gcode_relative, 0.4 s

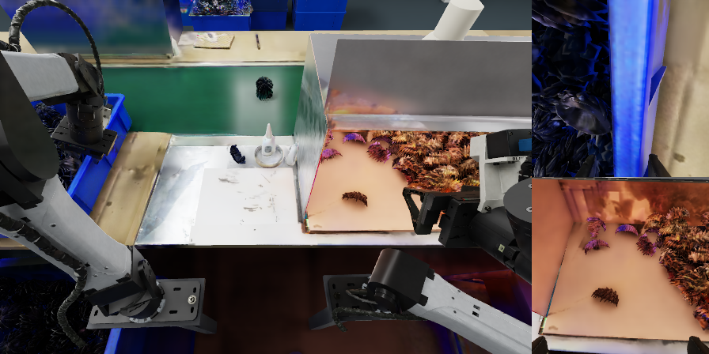R 108 -269 232, 84 4 -54, 3 -100 -1, 93. L 303 416 96, 1 48 -88, -2 -88 -48, 35. Camera -80 8 551, 57 -3 -82, -3 -100 1

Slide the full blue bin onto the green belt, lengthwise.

T2 G91 G1 X-0.4 Y0.0 Z-0.3 A-0.1 B0.2 C-0.1 S23.0
